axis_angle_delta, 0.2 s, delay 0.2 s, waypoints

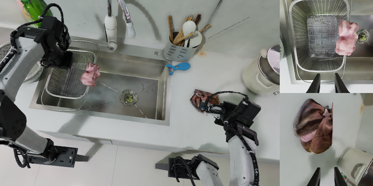R 271 -409 113, 64 -17 -75, 74 -14 66, 23. L 360 294 151, 21 0 -98, -1 -100 0, 24. Camera -1 5 819, 38 -5 -92, 9 -99 10

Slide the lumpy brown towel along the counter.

right position: -0.3 0.0 1.5; rotation: 0.20 0.98 -0.01 15.2; gripper: 3.0
left position: 0.0 0.0 0.0; rotation: -0.09 -0.61 -0.79 0.5
